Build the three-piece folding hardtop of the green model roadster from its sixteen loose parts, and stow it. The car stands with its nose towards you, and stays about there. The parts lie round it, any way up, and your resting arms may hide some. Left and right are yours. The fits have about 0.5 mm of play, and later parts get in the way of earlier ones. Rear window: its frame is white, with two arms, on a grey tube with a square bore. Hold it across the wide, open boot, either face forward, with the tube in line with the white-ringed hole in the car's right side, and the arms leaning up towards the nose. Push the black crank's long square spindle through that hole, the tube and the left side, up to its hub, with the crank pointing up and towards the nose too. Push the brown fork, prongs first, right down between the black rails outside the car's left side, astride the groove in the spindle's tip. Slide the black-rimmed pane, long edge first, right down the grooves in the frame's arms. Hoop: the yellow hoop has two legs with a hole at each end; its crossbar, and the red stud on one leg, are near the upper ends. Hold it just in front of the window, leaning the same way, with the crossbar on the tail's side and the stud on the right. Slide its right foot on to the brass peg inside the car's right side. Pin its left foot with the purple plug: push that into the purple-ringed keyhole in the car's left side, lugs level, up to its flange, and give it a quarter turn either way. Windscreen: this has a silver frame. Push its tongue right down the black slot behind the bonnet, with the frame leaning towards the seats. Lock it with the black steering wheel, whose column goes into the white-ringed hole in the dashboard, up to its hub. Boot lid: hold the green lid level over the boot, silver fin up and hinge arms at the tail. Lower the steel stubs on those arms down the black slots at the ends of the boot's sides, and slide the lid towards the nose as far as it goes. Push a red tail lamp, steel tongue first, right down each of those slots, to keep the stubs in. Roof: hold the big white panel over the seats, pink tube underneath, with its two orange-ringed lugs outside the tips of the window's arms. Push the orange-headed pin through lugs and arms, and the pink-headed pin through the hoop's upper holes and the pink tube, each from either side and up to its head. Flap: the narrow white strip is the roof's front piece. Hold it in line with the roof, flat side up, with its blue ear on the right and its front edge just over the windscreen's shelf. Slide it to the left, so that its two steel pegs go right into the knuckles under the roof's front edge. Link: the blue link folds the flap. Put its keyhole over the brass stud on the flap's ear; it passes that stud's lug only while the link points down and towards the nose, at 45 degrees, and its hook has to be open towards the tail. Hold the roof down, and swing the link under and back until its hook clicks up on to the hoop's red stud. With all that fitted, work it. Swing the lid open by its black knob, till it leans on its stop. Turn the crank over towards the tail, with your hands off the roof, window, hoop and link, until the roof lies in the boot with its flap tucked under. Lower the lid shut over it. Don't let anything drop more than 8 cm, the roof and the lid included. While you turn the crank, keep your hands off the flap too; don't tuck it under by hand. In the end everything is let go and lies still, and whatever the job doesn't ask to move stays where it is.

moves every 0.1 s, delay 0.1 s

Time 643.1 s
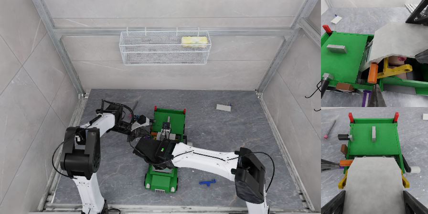C550 R504686356512569572599501483084 L486693373588548499499499400000

L499503501
L499503501
L499503501
L499503501
L499503500
L499503500
L499503500
L499503500
R500500498 L499504498
R499501496500499500490 L498504496
R499501496 L498504496
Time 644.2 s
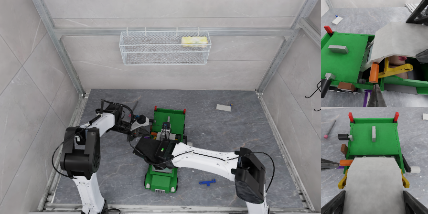C550 R504686356512569572599501483084 L486693374588548499499500400000

R499501496500498500490 L499505496
R499499498 L499505495
R499498500 L499505495
R499498500 L499505495
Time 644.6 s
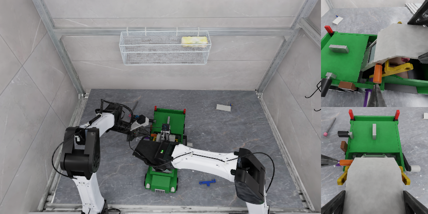C550 R504687355511569572599500484084 L485693374588548499499500400000

R499498500 L499505495
R499498500 L500505495
R499498500 L500505495
R499498500 L500504496
R500498500 L500503497
R500498500 L500503497
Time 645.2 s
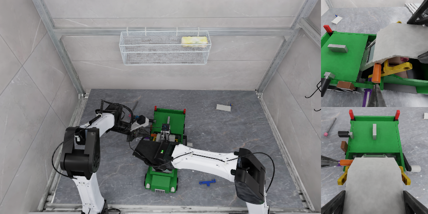C550 R504687355511569572599500485084 L485693373588548499499500400000

R499498500 L500503497
R499498500 L500503497
R499498500 L500502497
R499498500 L500501498
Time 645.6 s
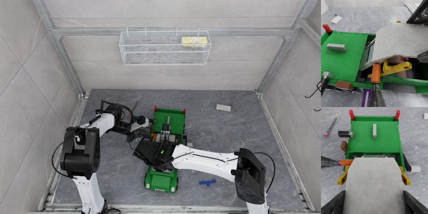C550 R504687355511569572599500485084 L485694373587548499499499400000

R499498500
R499498500
R499498500
R499498500
R499498500
R499498500
R499498500
R499498500
R499498500
R499498500
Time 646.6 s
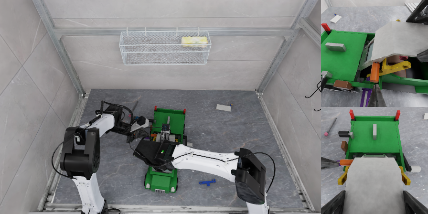C550 R504687355511569572599500485084 L485694373587549499499499400000

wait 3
L502501501
R500498501 L505502502
L505502502
L507501500
L509500498499501498500
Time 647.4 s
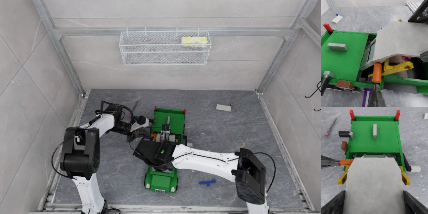C550 R504687355511569572599500485084 L485694373587549500500500400000

L511499496
L509498498
L510496497499502497500
L511494496499502496500
